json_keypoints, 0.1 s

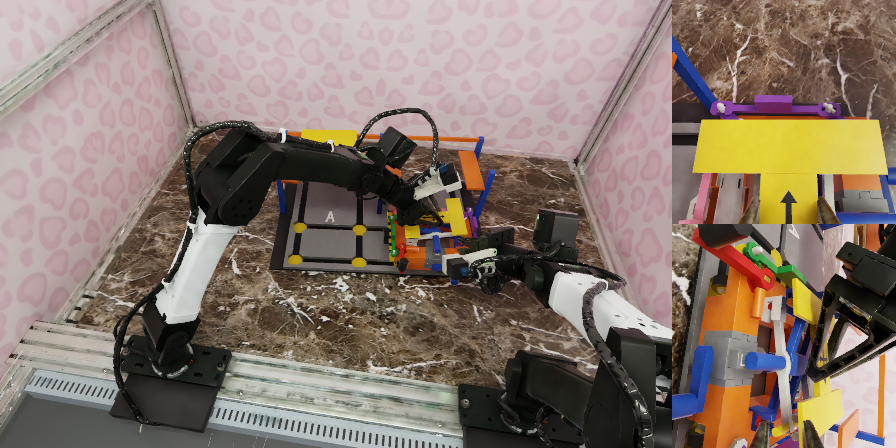R 266 -205 126, 62 61 -49, 52 15 84, 19. L 350 -156 113, 9 -79 -60, -100 -10 -1, 30. Camera -278 -32 746, 67 10 -74, 15 -99 0
{"right": {"points": [191.3, -278.3, 185.5, 255.7, -208.0, 110.1, 275.6, -202.1, 142.5]}, "left": {"points": [339.3, -60.9, 185.0, 324.6, -158.7, 112.6, 374.5, -153.8, 113.1]}}

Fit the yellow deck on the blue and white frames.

{"right": {"points": [191.4, -278.3, 185.7, 255.5, -208.0, 109.9, 276.0, -201.9, 143.2]}, "left": {"points": [339.3, -67.6, 184.8, 325.6, -165.1, 112.4, 371.9, -160.7, 112.7]}}
